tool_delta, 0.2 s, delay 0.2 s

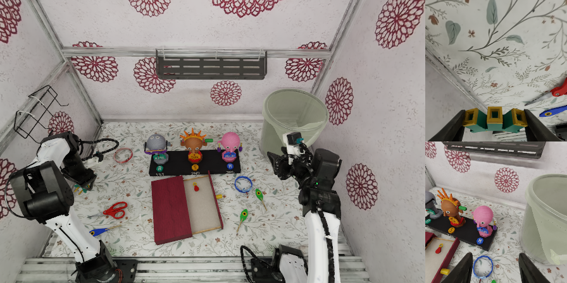R 223 577 434, -37 32 87, 92 -1 39, 52. L -530 800 433, -11 99 -13, 88 4 -47, 65. Camera 887, 1 77 64, 100 -1 0

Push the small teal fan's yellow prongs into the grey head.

R500500500500500500499 L521561425507541486489
